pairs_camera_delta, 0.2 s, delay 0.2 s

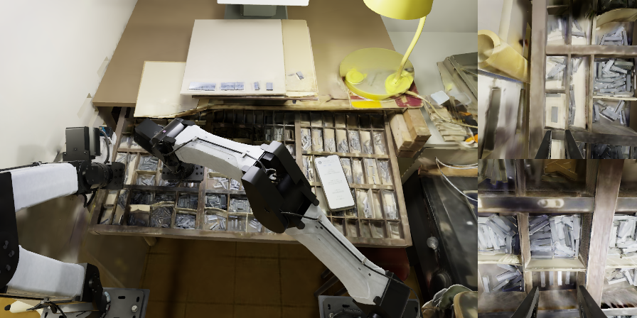R -135 47 839, 3 31 95, 100 2 -3, 39. L -333 41 806, -10 4 99, 99 7 9, 15. Camera 736, 1 -58 -82

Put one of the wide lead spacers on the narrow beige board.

R: position x=+1 y=+10 z=+14 rotation rx=+0.6 ry=-0.7 rz=+0.3 grip=-1 | L: position x=-7 y=+7 z=+17 rotation rx=-0.1 ry=-0.1 rz=+0.0 grip=-1
